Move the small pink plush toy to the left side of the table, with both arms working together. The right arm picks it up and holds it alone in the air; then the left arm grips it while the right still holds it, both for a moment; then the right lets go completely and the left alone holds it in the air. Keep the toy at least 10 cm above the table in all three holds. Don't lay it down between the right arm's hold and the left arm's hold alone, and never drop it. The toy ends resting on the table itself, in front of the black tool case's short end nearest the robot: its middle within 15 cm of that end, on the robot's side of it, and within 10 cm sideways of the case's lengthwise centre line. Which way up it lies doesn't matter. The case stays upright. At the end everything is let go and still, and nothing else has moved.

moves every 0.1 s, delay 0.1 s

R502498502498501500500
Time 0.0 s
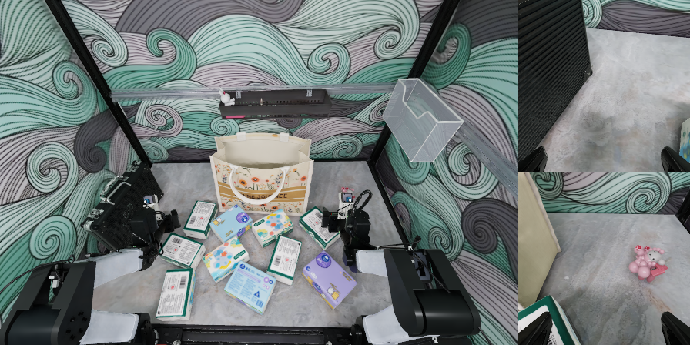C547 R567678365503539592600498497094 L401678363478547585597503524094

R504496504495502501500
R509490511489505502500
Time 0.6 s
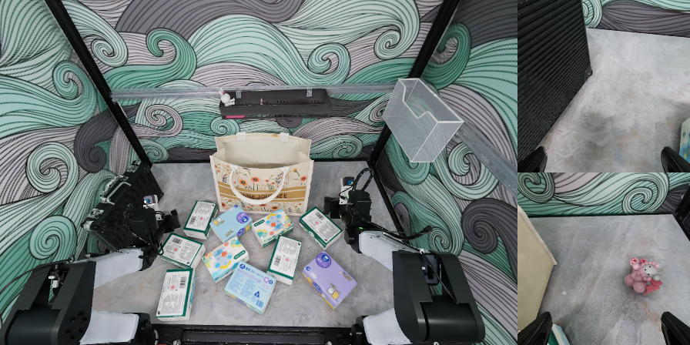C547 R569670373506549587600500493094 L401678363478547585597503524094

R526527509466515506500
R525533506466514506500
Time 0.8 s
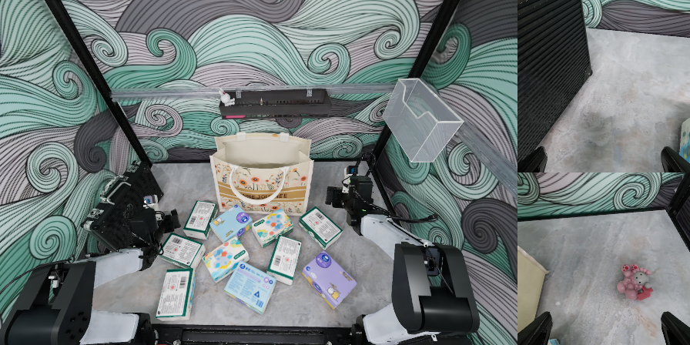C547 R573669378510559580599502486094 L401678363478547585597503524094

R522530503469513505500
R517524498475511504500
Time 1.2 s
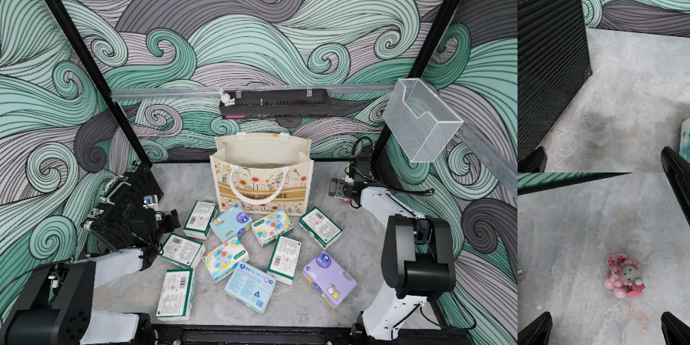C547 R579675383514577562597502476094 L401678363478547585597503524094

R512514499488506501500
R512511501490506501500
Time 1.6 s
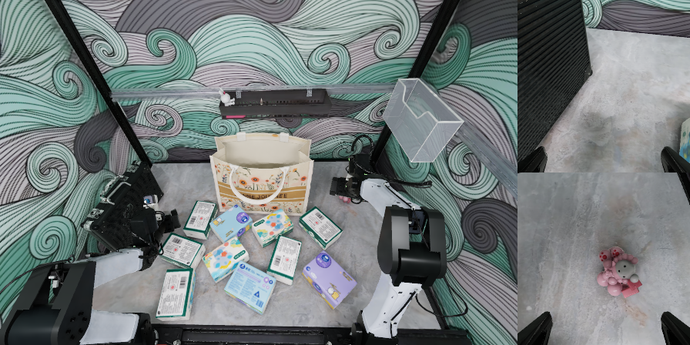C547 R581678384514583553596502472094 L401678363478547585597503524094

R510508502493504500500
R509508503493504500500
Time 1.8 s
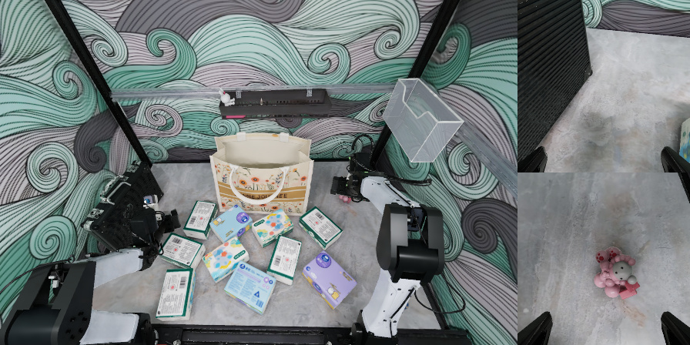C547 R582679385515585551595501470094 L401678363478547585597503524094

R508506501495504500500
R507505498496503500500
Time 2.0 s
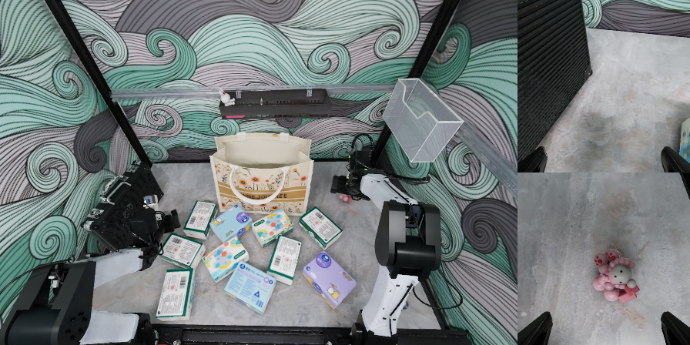C547 R583679386515586549595501470094 L401678363478547585597503524094

R506504497497503500500
R505503498497503499500
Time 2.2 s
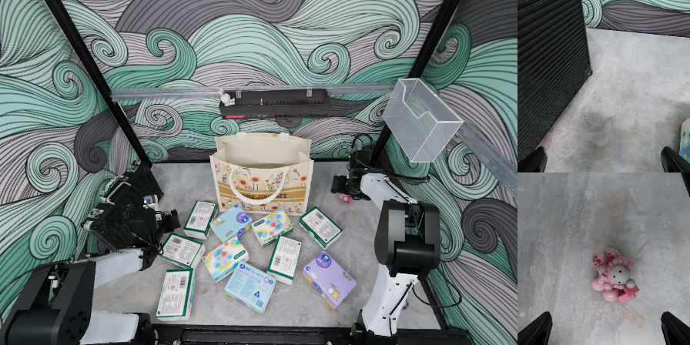C547 R583680386515586548595501469094 L401678363478547585597503524094

R505502499498502499500
R505502500498502499500
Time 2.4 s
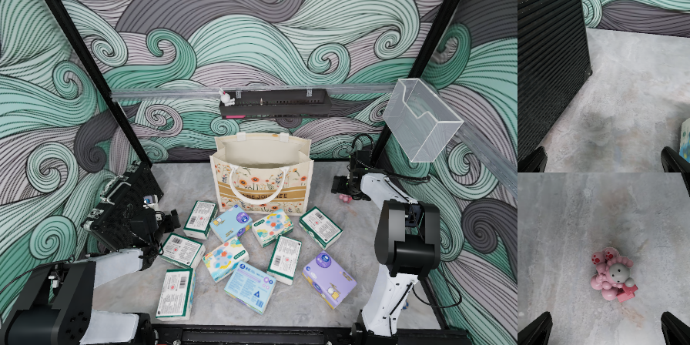C547 R583680385515587547595501469094 L401678363478547585597503524094

R504502500
R503502500
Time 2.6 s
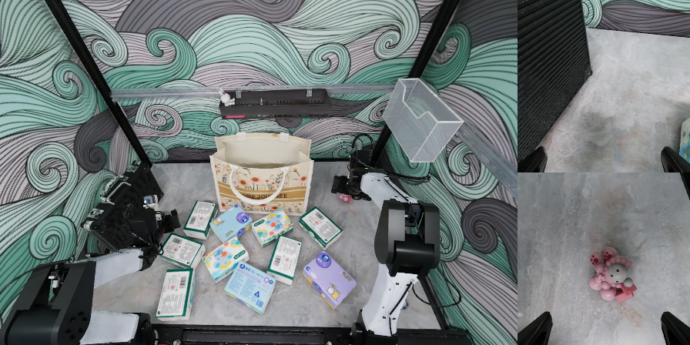C547 R584680386515587547595500468094 L401678363478547585597503524094

R502501499
hold
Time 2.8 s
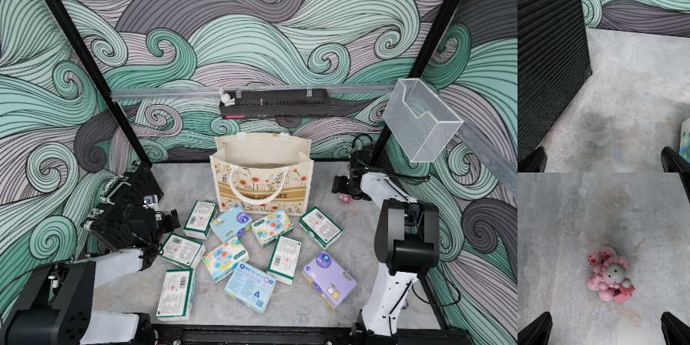C547 R584680385516587546595500467094 L401678363478547585597503524094

hold
hold
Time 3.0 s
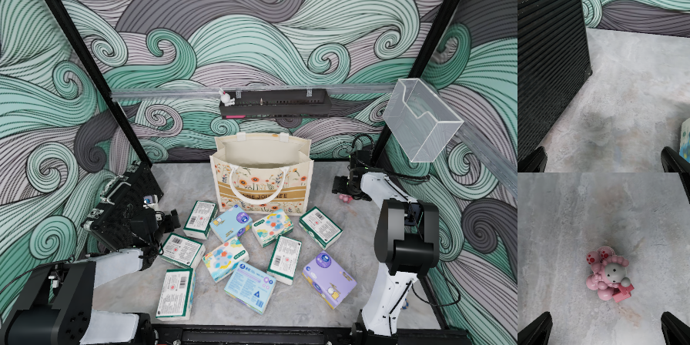C547 R585680385516587546594499467094 L401678363478547585597503524094

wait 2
R502509505
R505518509
R507527515
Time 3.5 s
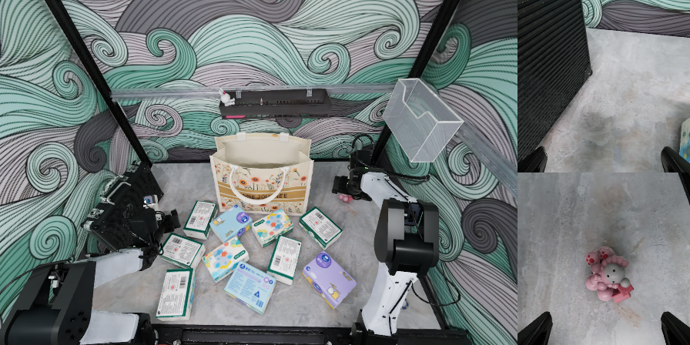C547 R585682386516588545594499467094 L401678363478547585597503524094

R507528517501498500500
R505522518503498500500
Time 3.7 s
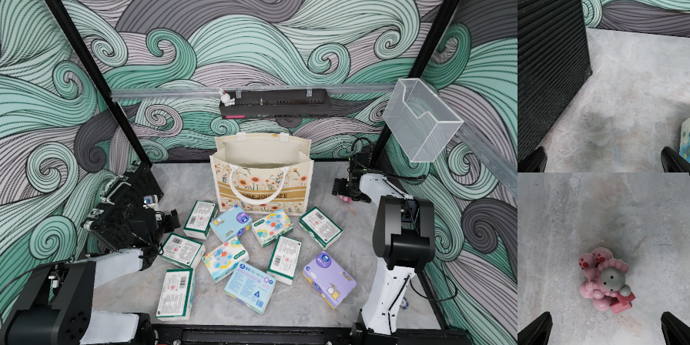C547 R586687387517589543594499466094 L401678363478547585597503524094

R503514518504497500500
R501509518505497500500
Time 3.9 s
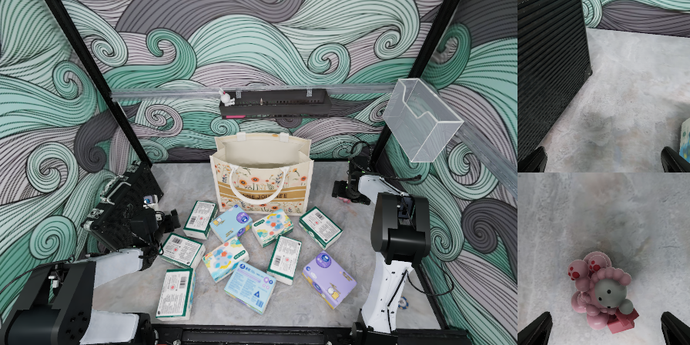C547 R588692388517589542594498465094 L401678363478547585597503524094

R500504515504497500500
R499504512504497501500
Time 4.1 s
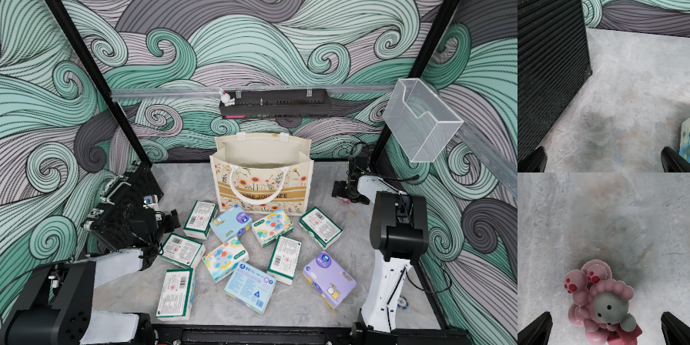C547 R588694390517589543594499466094 L401678363478547585597503524094

R499505510503497501500
R499506510503497501500
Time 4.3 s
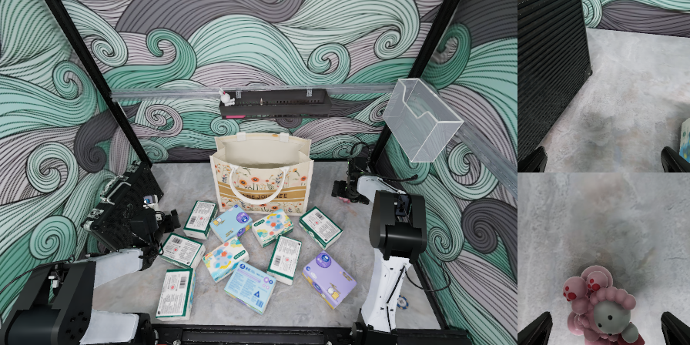C547 R589695391517588544594499465094 L401678363478547585597503524094

R498507510502497501500
R497505508502497501500
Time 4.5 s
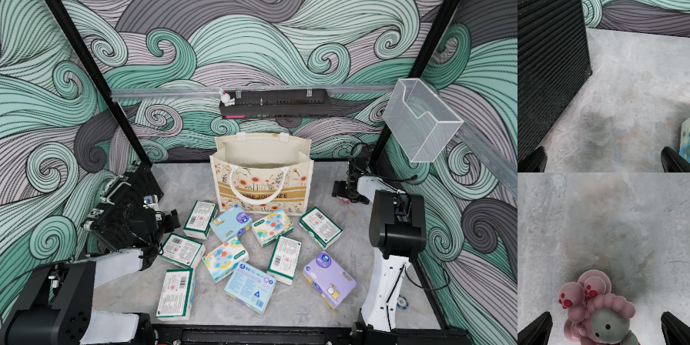C547 R589696392518588544594499465094 L401678363478547585597503524094

R497504508502497501500
R497504508502497501500
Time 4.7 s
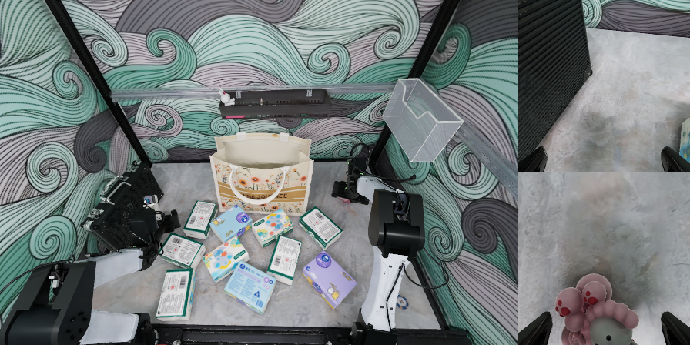C547 R590697392518588544594499465094 L401678363478547585597503524094

R497503508502497501460
R497502506502497501460
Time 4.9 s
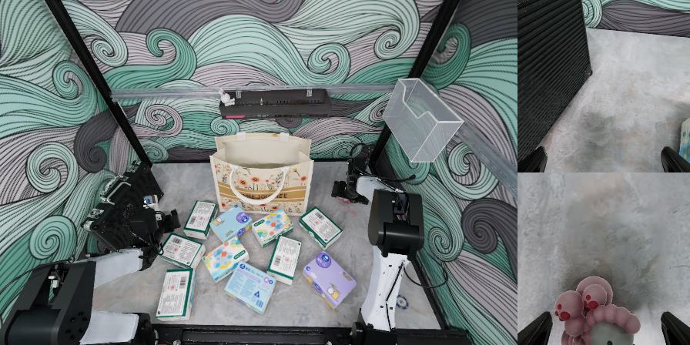C547 R590697393518588544594499465084 L401678363478547585597503524094

R497500505502497501460
R497499505502497500460
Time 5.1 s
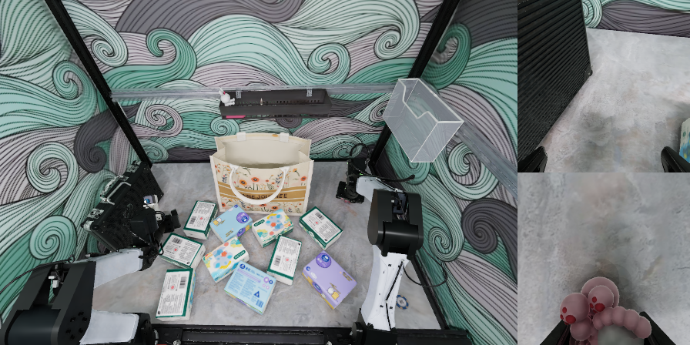C547 R590698393517588544594499465053 L401678363478547585597503524094

R497499504502497500460
R497500504502497500460
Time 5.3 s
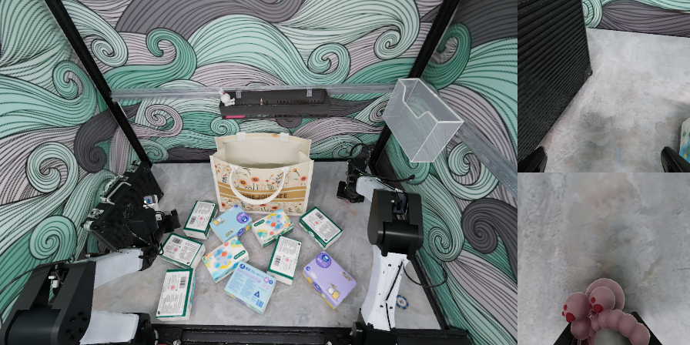C547 R590698393517588544594499466041 L401678363478547585597503524094

R497500503501497501460
R497501502501498501461
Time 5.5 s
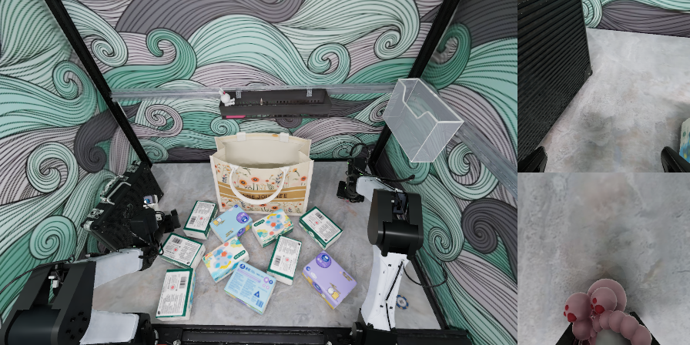C547 R590698394517588545594499467039 L401678363478547585597503524094

R498501500500499501462
hold
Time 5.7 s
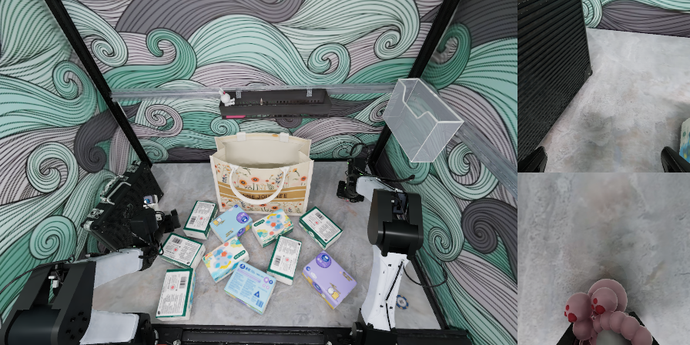C547 R589697394516587546595500468038 L401678363478547585597503524094

hold
hold
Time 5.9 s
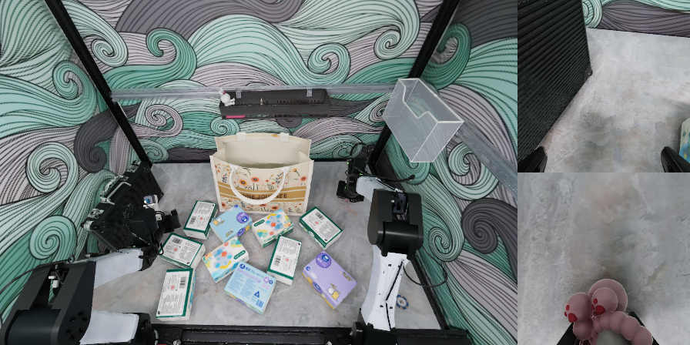C547 R589697394516587546595500468038 L401678363478547585597503524094

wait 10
R498494498 L504498501500502500500
R497486496 L508497501501505500500
R494473492501499500490 L515494502502509501500
R491458489 L521490503503512502500
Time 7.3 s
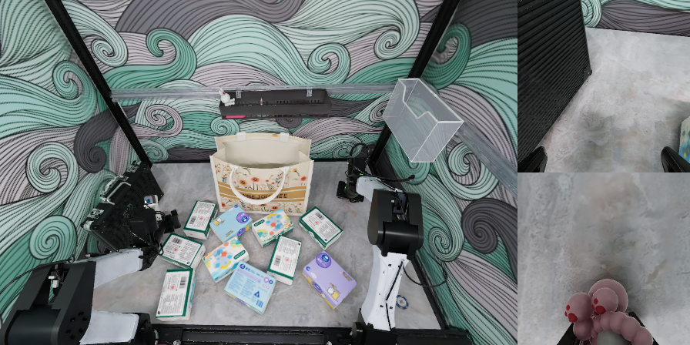C547 R589698394516588545595500468038 L402679363479548585597503523094

R489446487504499500490 L524486504504514502500
R488438486507499501490 L527482504505516502500
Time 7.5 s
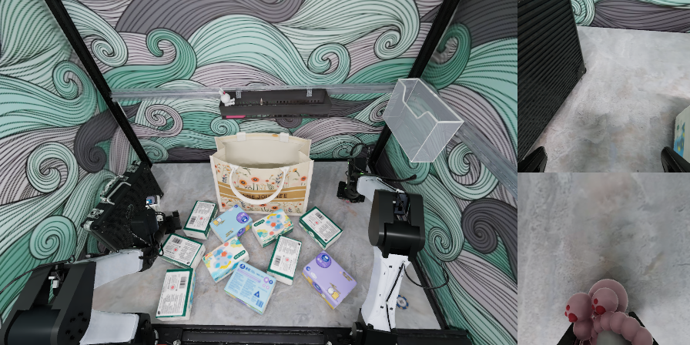C547 R589695392515588544595500468038 L404679363482548586598503518094

R486440483508498502490 L527481503506517502500
R483445479507497503490 L528482502506517502500
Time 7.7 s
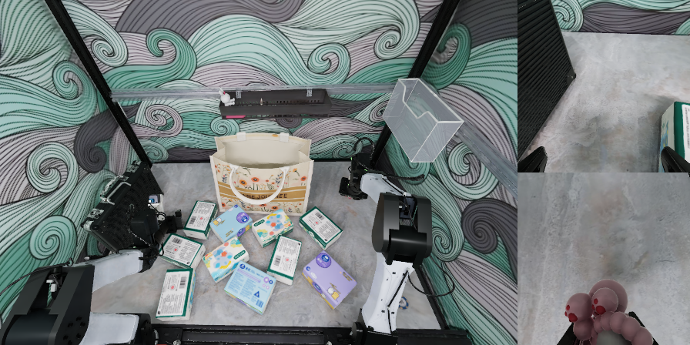C547 R588686390516587547595500468037 L407677364488546588599504511094

R484460484505497502490 L523487501504514502500
R482462482506497502490 L524486501505514502500
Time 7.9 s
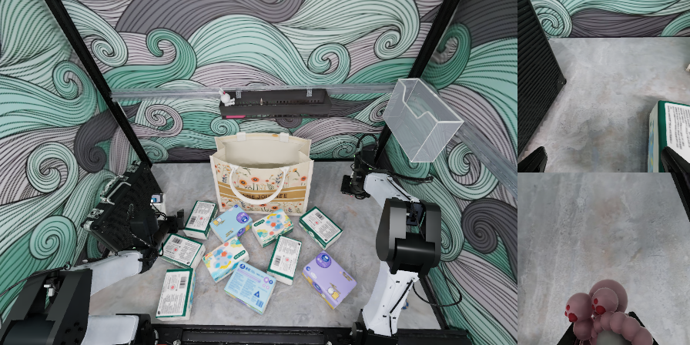C547 R587679387515585550595502469037 L411676364494545589600504504094

R481461479507496503490 L524484500506514502500
R479456474509496504490 L527482500506516502500
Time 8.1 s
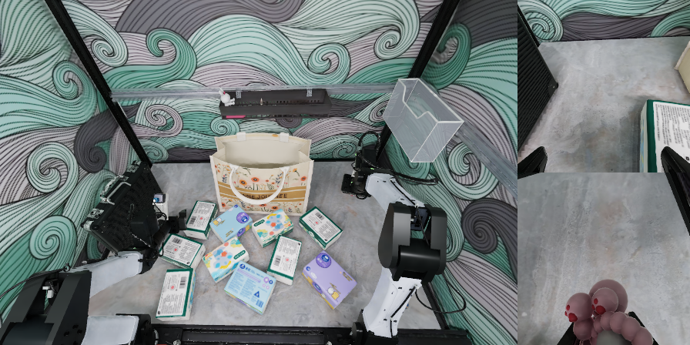C547 R585675384513585552595503470037 L413675363499544590600505499094

R483458483509497503490 L522483500506513502500
R483458482511496503490 L523483500507513502500
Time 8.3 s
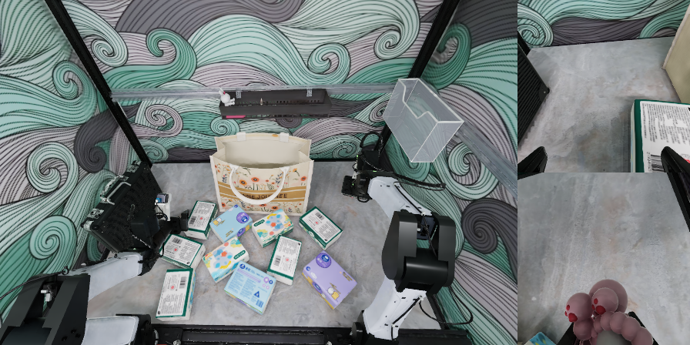C547 R583671380511583554596506471037 L416673363504543590600506492094

R481463478511495503490 L525483498507514502500
R479463470511495504490 L527481497507516502500
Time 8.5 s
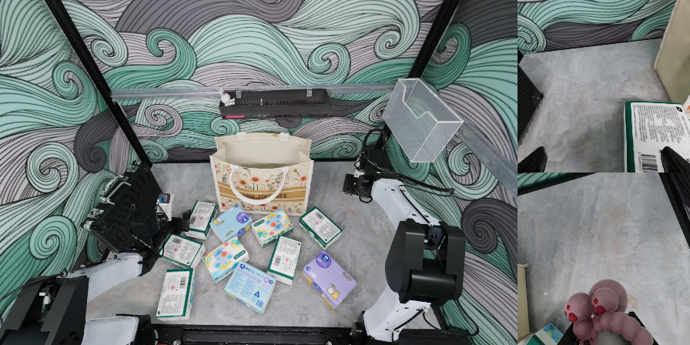C547 R582666377510581558596508473037 L419673363509542590599507487094

R482463481511495503490 L522481499507513501500
R481462482514495503490 L522481498508514502500
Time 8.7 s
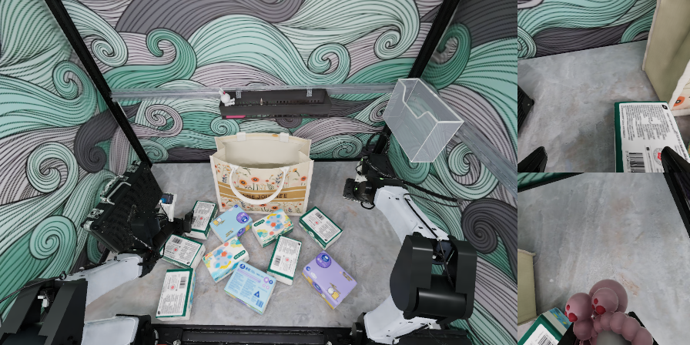C547 R579663372508580560596510475037 L422671362514540590598507481094

R480467477514494503490 L524482496508515502500
R477469468514493504490 L528479495509516502500
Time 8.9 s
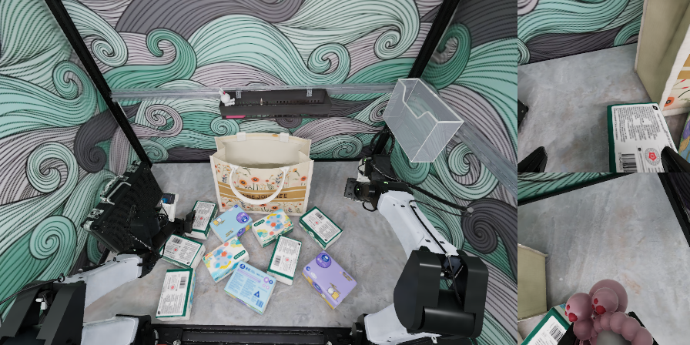C547 R577659369506577564597512477037 L424670362519539590597508476094

R481468479513494503490 L523480496508513502500
R479467482516493504490 L524479495509514502500
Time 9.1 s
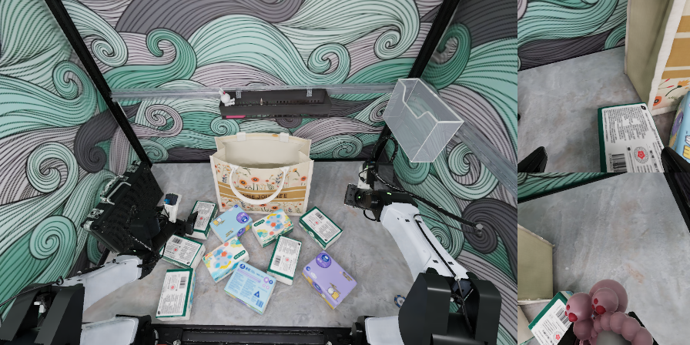C547 R575656363503574567597515480037 L427669361525538589595510470094

R475472479517491504490 L524480494509515502500
R472477472517490505490 L526479492510516502500
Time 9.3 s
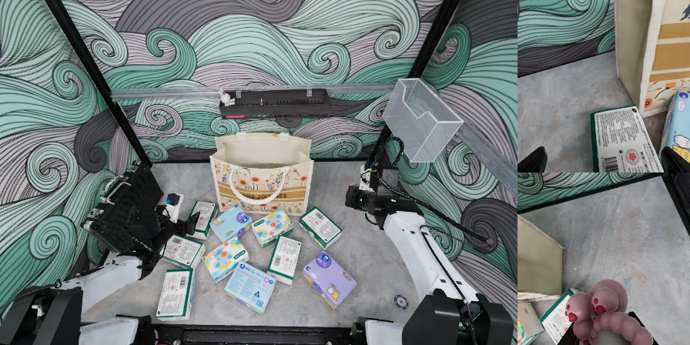C547 R573653360500570571597517483037 L430667360529536589593511465094

R465473474519488507490 L530477489511518502500
R460471480522487509490 L532475487512520503500
